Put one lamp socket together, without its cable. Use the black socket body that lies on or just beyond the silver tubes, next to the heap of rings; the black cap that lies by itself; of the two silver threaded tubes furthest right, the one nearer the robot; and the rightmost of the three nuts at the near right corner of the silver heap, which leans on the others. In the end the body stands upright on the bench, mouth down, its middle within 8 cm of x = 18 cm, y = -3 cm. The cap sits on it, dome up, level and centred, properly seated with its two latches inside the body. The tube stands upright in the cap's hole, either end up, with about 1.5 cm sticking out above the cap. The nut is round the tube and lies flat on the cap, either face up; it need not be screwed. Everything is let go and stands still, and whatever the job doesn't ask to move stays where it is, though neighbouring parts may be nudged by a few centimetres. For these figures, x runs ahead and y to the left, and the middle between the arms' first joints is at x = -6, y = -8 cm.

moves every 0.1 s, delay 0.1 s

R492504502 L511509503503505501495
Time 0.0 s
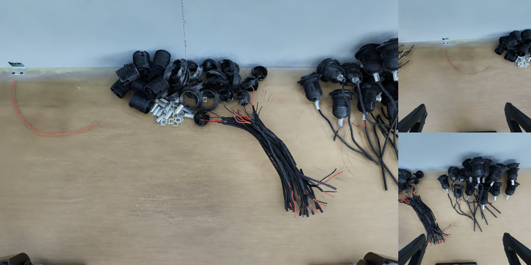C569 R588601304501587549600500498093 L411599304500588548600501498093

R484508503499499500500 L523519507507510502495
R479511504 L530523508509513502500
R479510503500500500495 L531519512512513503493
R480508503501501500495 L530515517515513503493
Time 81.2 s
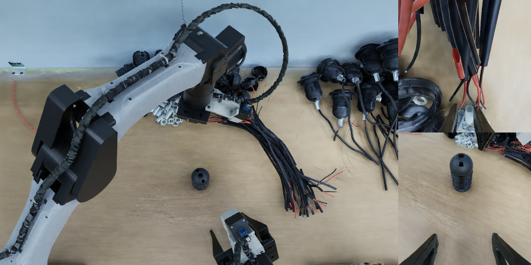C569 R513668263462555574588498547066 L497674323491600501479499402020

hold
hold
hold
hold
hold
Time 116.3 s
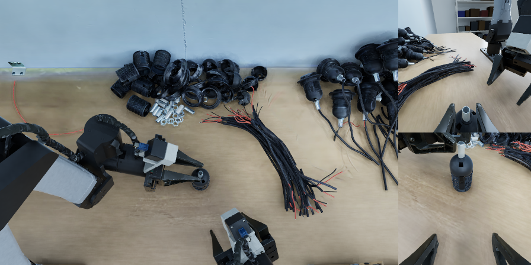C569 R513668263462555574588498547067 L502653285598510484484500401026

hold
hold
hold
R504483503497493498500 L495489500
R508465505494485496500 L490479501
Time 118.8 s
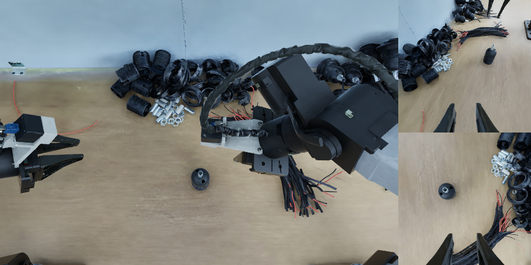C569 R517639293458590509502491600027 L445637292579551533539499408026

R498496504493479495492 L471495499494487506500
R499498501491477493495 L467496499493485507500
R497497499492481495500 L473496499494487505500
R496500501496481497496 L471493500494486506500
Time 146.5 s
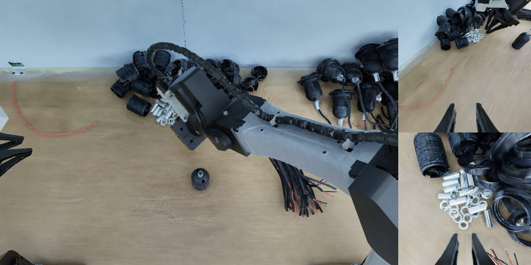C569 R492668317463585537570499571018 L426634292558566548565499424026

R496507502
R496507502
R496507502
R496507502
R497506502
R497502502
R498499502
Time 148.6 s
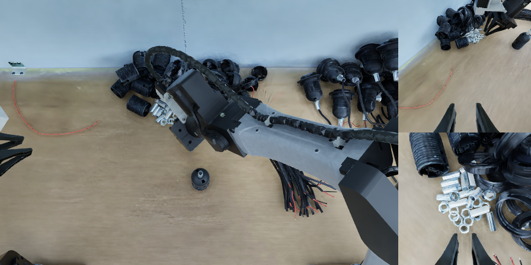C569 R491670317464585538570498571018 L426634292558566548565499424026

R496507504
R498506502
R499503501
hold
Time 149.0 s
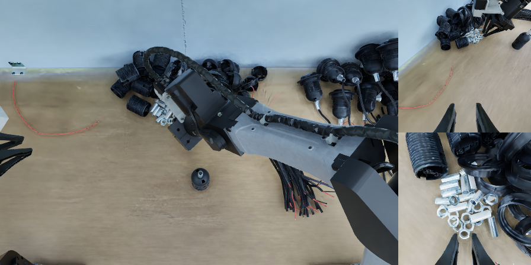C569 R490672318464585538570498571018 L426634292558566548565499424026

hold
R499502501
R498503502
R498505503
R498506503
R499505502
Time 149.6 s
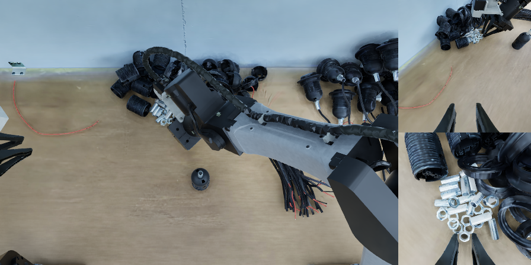C569 R489673319464585538570498571018 L426634292558566548565499424026

R499502501
hold
hold
R499501501500500500495
R500501501500500500495
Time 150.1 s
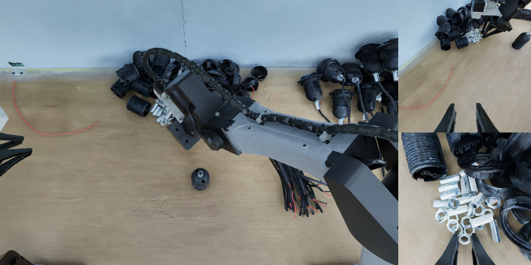C569 R489673319464585538570498571017 L426634292558566548565499424026

R500501501500500500493
R500501500500500500494
R500501500500500499494
R500501500500500499495
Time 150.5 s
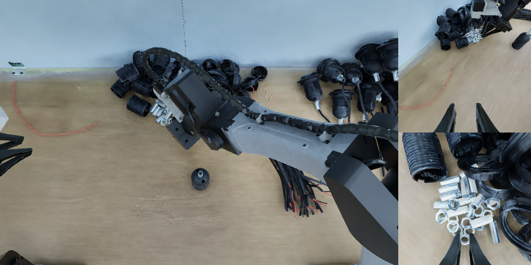C569 R489673319464585538570498571012 L426634292558566548565499424026

R500501500499500500495
R500502500499500500506
hold
hold
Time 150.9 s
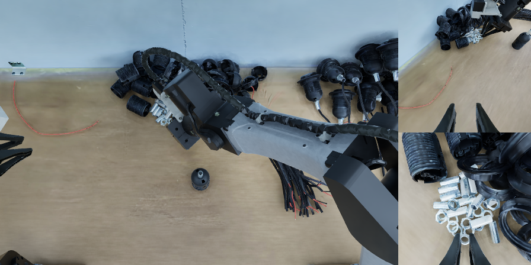C569 R489673319464585538570498571012 L426634292558566548565499424026

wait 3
R501498499
R502496498
R503491497
R504487496
R505482495
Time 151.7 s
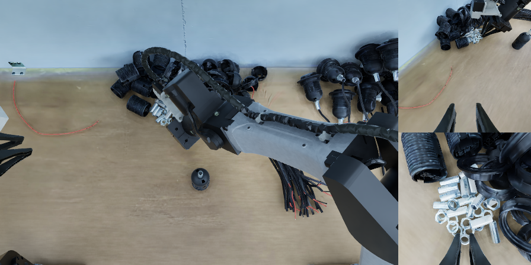C569 R489673319464585538571498571013 L426634292558566548565499424026

R506476494
R506476495
R503477497
R502481498
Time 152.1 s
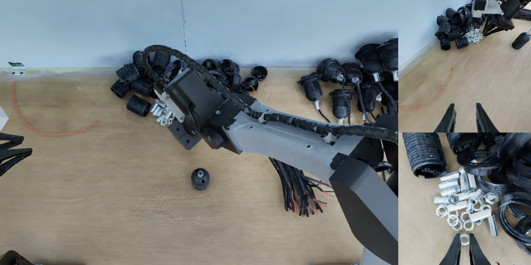C569 R490671318465586537571498571013 L426634292558566548565499424026

R502484498
R502485498
R502485498
R502484499
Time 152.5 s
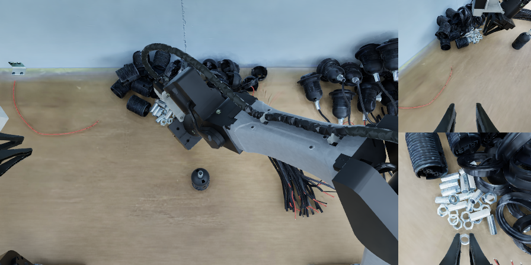C569 R490671318466586537571498571013 L426634292558566548565499424026

R502484499
R502484499
R502484499
R502484499
R501486499
R501489499
R502491499
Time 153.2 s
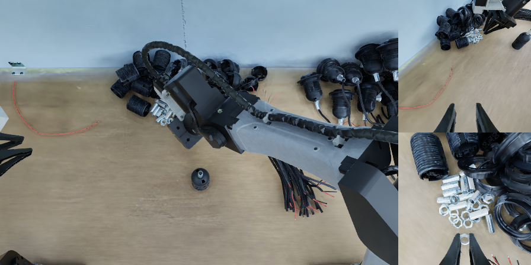C569 R490669318465586537571498571013 L426634292558566548565499424026

R502491499
R501491499
R501491499
R501491499
R501491499
R501491499
R501492499
R501494499
R501498499
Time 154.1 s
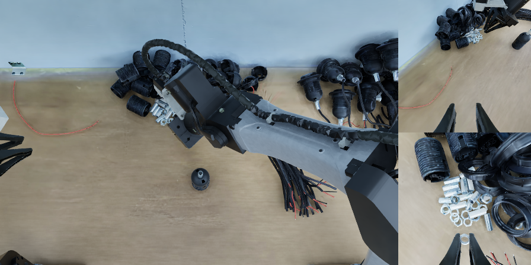C569 R490667318464585538571498571013 L426634292558566548565499424026

R502502499
R502502499
R501502499
R501502499
R501502499
R501502499
R501502499
R501502499
R501502499
R503489496
R504475492
R505464485499499498500
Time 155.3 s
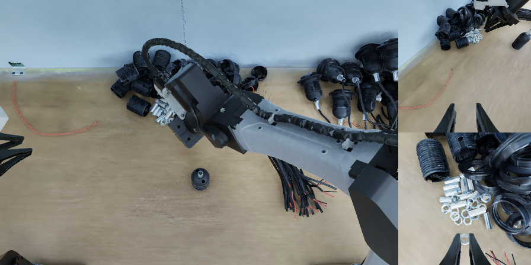C569 R491666317465586537571498571012 L426634292558566548565499424026

R504456480498497498500
R505459469494493494500
R510467458489490489500
R515474449485487485500
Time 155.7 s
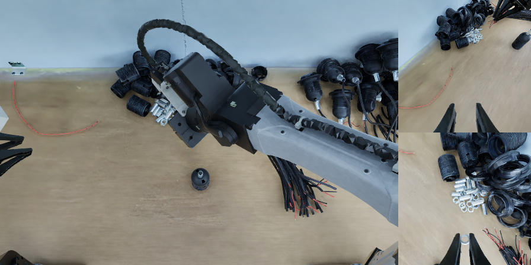C569 R492650311465587535568498573012 L426634292558566548565499424026

R518477443483485483500
R520485443484486484500
R520492448486488486500
R518499457488491488500
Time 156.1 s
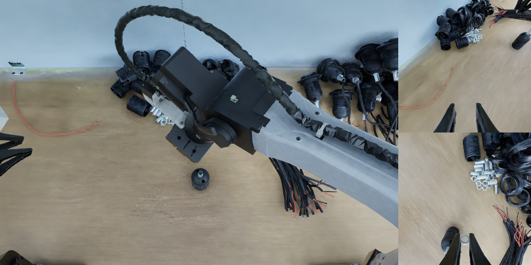C569 R495642296473594519558500581012 L426634292558566548565499424026

R514504466491493491500
R510506474494494494500
R508507477496495496500
R508509479496496496500
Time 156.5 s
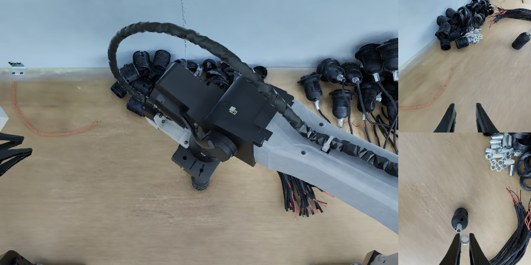C569 R498643289478597513555501584012 L426634292558566548565499424026

R507509483496496496500
R505511488497497497500
R504513491497498498500
R504514492498498498500
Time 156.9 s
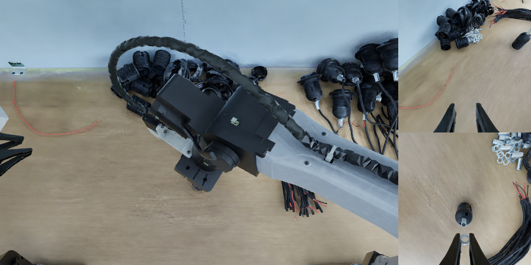C569 R500645285480597510553502585012 L426634292558566548565499424026

R501513494
R499510495
R499507496
R499505497
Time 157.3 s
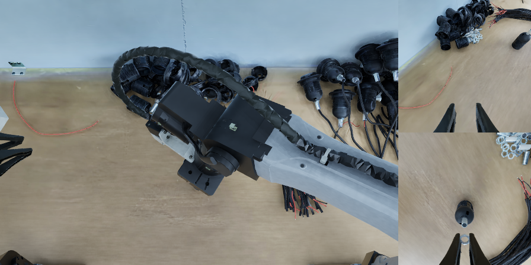C569 R500647285481598510553502585012 L426634292558566548565499424026

R500504497
R500504496
R500504496
R501504496
R501504496
R501504496
R501504496
R501504496
R500504496
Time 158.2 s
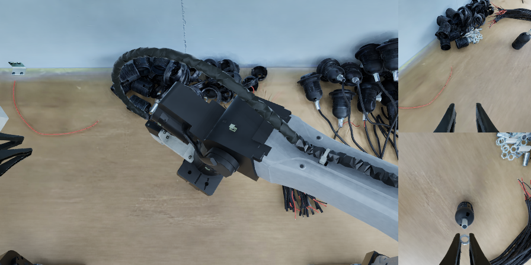C569 R500647285481598510553502585012 L426634292558566548565499424026

R500503497
R499501498
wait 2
R499504499
R499507500
R499508500
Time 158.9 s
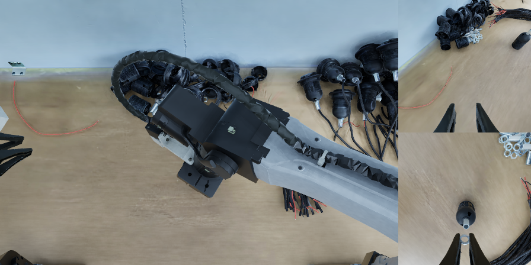C569 R500648284481598509552502585012 L426634292558566548565499424026

R499509501
R498509501
R498509501
R498508501
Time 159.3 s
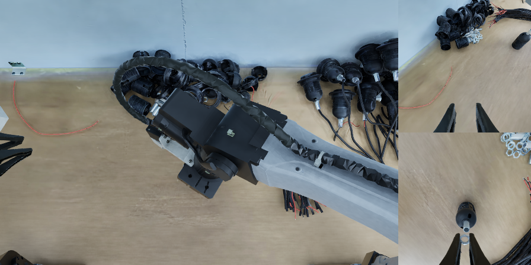C569 R500650284480598510552502585012 L426634292558566548565499424026

R498506501
R499505500
R500505500
R500506500
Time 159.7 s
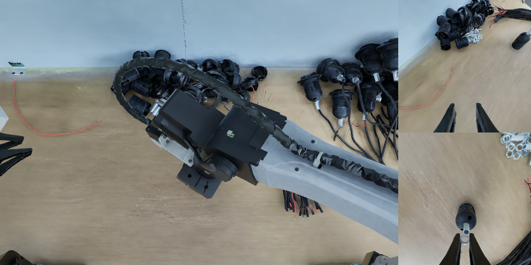C569 R500651284480597510552502585012 L426634292558566548565499424026

R500506500
R500506500
R500506499
R500506499
R501505499
R500505500
R500505500
R500505500
R501506500
R501507500
R501507500
R501506500
R500505501
R500505501
R500505501
R500505501
R500505501
R500505501
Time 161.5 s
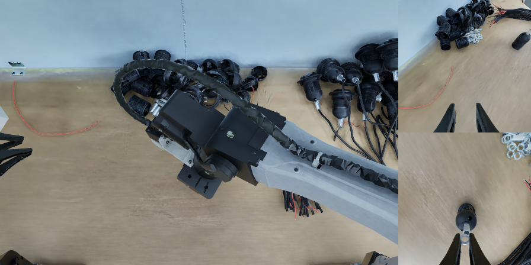C569 R500651284480597510552502586012 L426634292558566548565499424026

R500504501
R500502501
hold
hold
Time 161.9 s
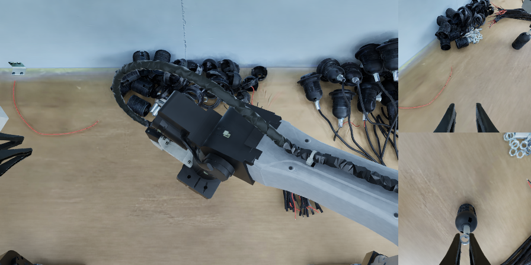C569 R500652284480598509551502586012 L426634292558566548565499424026

hold
R501500500
R501501501
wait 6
R502501500
hold
hold
hold
hold
hold
R501500502
hold
hold
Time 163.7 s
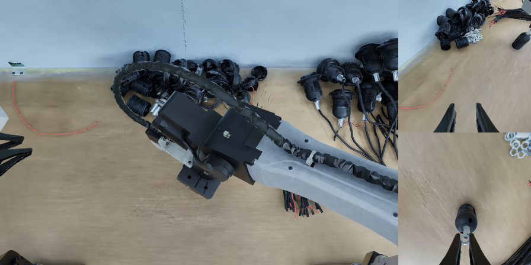C569 R500653284481598509551502586012 L426634292558566548565499424026

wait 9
R499501500
R499502500
R499504500
R500505500
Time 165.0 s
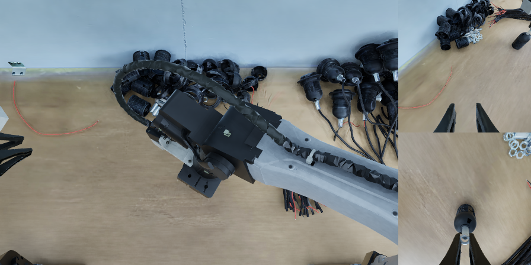C569 R500653285480598509551502586012 L426634292558566548565499424026

R500504499
R500503499
R500502499
R500502499
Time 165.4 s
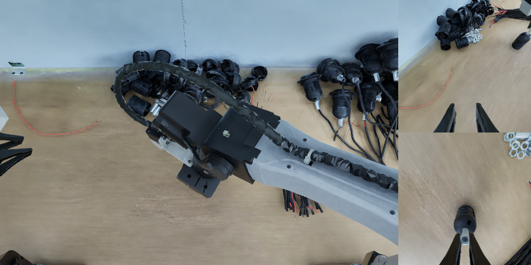C569 R500654285480598509551502586012 L426634292558566548565499424026

R501502499
R501502499
R501502499
R501502499
R501502499
R501502499
R501502499
hold
hold
R500500500
R499498500500500500500
R500499499
R501499498499500499500
R501499499
R501499499
hold
hold
R501499499
R501499499
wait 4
R502500499
R502500499
R502500499
R502500499
R502499499
R502500499
R502500499
R502500499
R502500499
R502500499
R502500499
R502500499
hold
hold
hold
R500498500
R499497501
R499497501
R499497501
R499497501
R499497501
R499497501
R498497501
R497497502
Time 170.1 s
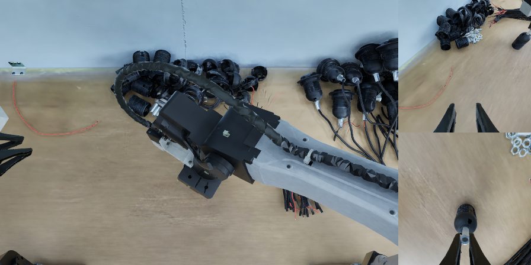C569 R501654284481598508551503586012 L426634292558566548565499424026

R495496504
R493496505502500503500
R493496505502500503500
R493496505502500503500
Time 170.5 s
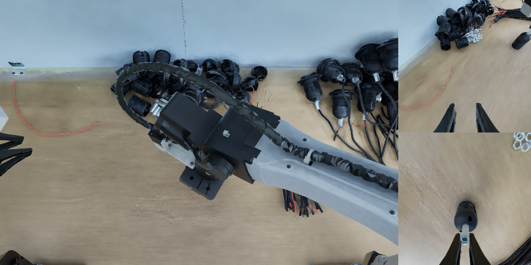C569 R501654284483598507551503586012 L426634292558566548565499424026

R493496505502500503500
R493496505502500503500
R494497504
R496498503501500502500
R498500501500500500500
R500502500
R498501501
R497501502
R497501502
R497501502
R497501502
R497500502
R497500502
R497500501
R497500501
R498500501
R498500501
R498500501
R498500501
R498500501
R498500501
R498500501
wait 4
R499501501
R498501501
R498502501
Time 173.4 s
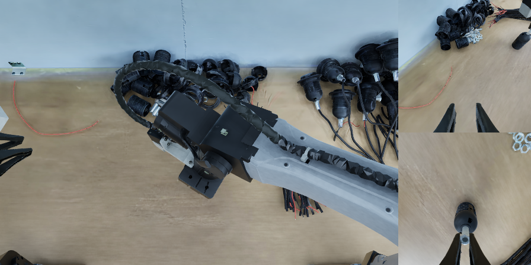C569 R501654284483598507551503586012 L426634292558566548565499424026

R498502502499500499500
R498501501
hold
hold
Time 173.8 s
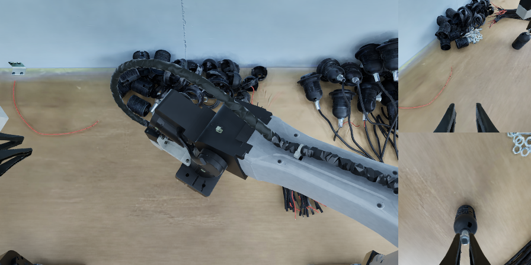C569 R500655285483598507551503586012 L426634292558566548565499424026

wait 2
R502502499
R502504498
R502504498
R502504498
R503504498
R503504498
R504504498
R504504498
R504504498
R504504498
R504504498
R503503498
hold
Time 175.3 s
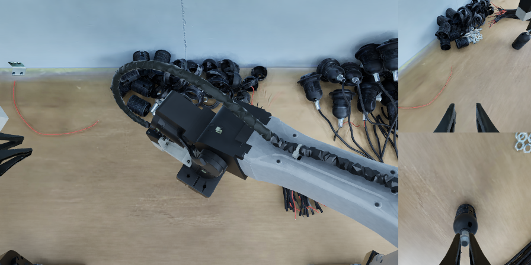C569 R500656284484599506551503586012 L426634292558566548565499424026

hold
R499498500
R499498500
hold
hold
hold
hold
R499498500
hold
R499499500500500500500
R499501500
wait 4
R500501500500500499516
R500500500500500499516
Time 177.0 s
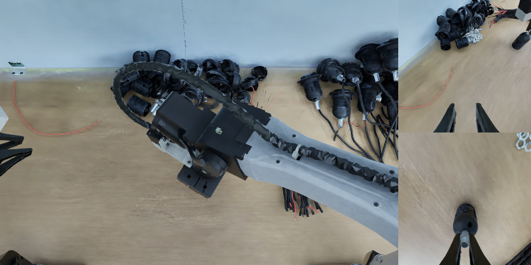C569 R501656284484599506551503586017 L426634292558566548565499424026

R500500500500500499510
hold
hold
hold
hold
R500500502
R499500502
R499500502
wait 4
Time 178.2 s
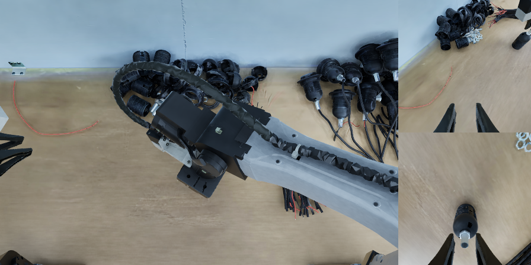C569 R500656285484599506551503586027 L426634292558566548565499424026

hold
hold
hold
R501490500
R502481499
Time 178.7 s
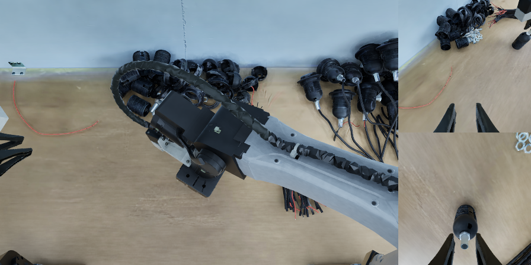C569 R500656285484599506551503586027 L426634292558566548565499424026

R504473499
R506470497
R518463495
R528456494
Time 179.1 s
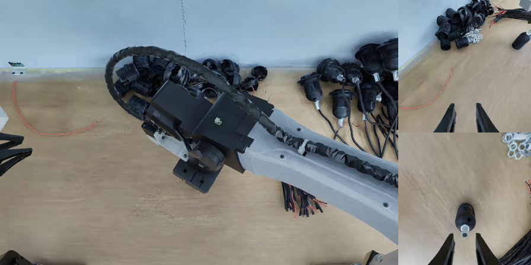C569 R499648285484599506551503586027 L426634292558566548565499424026

R539448493
R544443493
R534459492
R522478491
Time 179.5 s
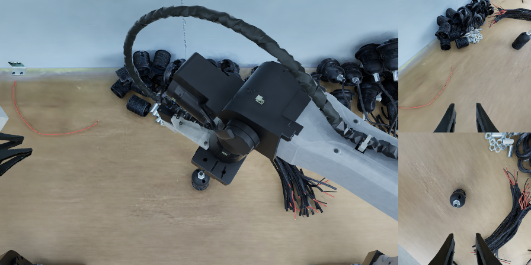C569 R508635286483598508553502585027 L426634292558566548565499424026

R512494490497498498500
R507498493498498499500
R504498495
R503497496
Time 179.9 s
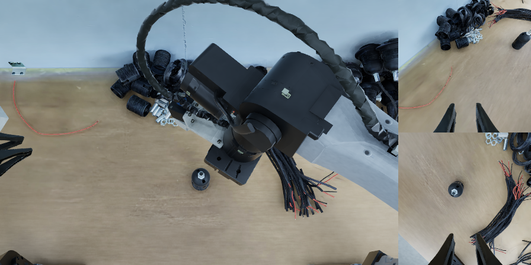C569 R512632285485599507552502585027 L426634292558566548565499424026

R503497496
R503497496
R503497496
R502497496
R502497496
R502497497
R502497497
R502497497
R502497497
R502497497
R502497497
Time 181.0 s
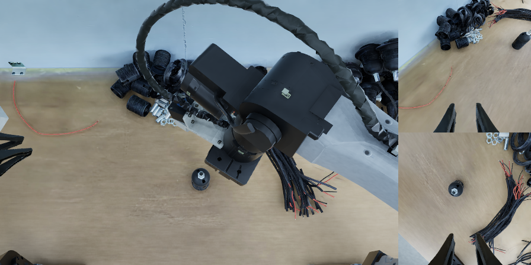C569 R512632285485599506552502586027 L426634292558566548565499424026

R502497497
R502499498
R501501498
R501502499
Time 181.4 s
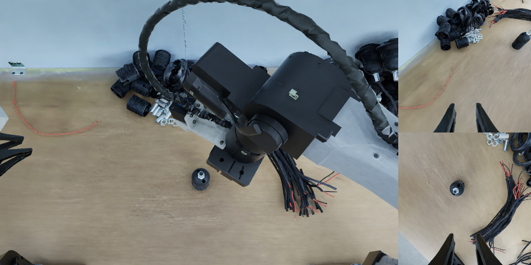C569 R512631284484598507551503586027 L426634292558566548565499424026

R501503499
R501503499
R501503499
R501503499
